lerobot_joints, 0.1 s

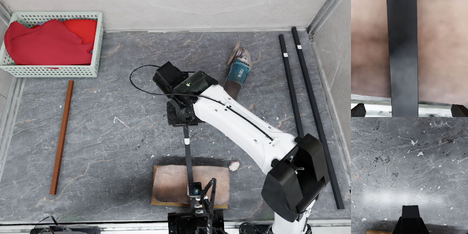R joints 40 116 99 -65 6 35, 335 -47 106, 16 1 -99, 6 -100 0, 14. L joints -90 117 85 -63 -25 -95, 67 -64 60, 42 4 -91, 5 -100 -2, 94. Camera 71 -14 781, 37 -1 -93, -2 -100 0
{"right_j1.pos": 39.9, "right_j2.pos": 116.4, "right_j3.pos": 98.9, "right_j4.pos": -65.2, "right_j5.pos": 5.6, "right_j6.pos": 35.4, "right_grip.pos": 15, "left_j1.pos": -90.1, "left_j2.pos": 116.5, "left_j3.pos": 84.8, "left_j4.pos": -62.8, "left_j5.pos": -24.9, "left_j6.pos": -94.7, "left_grip.pos": 100}

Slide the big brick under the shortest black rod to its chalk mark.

{"right_j1.pos": 39.9, "right_j2.pos": 116.7, "right_j3.pos": 100.2, "right_j4.pos": -66.3, "right_j5.pos": 5.6, "right_j6.pos": 35.4, "right_grip.pos": 0, "left_j1.pos": -88.5, "left_j2.pos": 116.2, "left_j3.pos": 83.4, "left_j4.pos": -60.2, "left_j5.pos": -27.9, "left_j6.pos": -93.8, "left_grip.pos": 100}
